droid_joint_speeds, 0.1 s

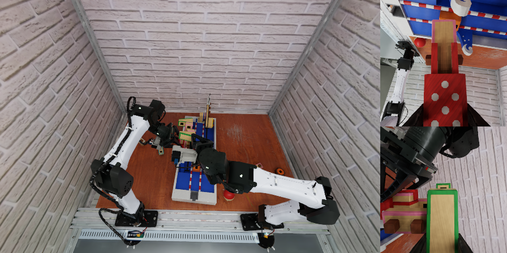R joints 71 80 79 -16 51 -63, 226 40 388, 90 40 -19, 27 -15 95, 31. L joints -16 96 103 -87 45 -114, 274 100 283, -9 -71 -70, 99 0 -13, 46. Camera -118 50 890, 63 1 -78, 2 -100 1

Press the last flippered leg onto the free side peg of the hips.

[0.00, -0.01, 0.01, -0.01, -0.01, 0.00, 1.00, 0.00, 0.00, 0.00, 0.00, 0.00, 0.00, 1.00]
